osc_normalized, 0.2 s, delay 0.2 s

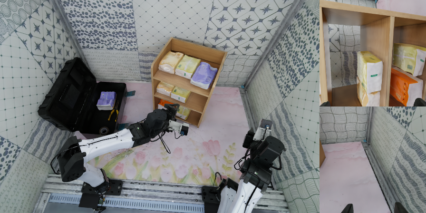R 218 -403 294, 87 -36 -34, -32 -93 17, 45. L 308 -48 266, 75 -57 -34, -35 10 -93, 89. Camera -138 0 959, 57 4 -82, 7 -100 0

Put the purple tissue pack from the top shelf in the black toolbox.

[0.000, 0.000, 0.000, 0.000, 0.000, 0.000, 0.01, 0.118, -0.121, -0.004, -0.050, -0.104, -0.009, -0.98]
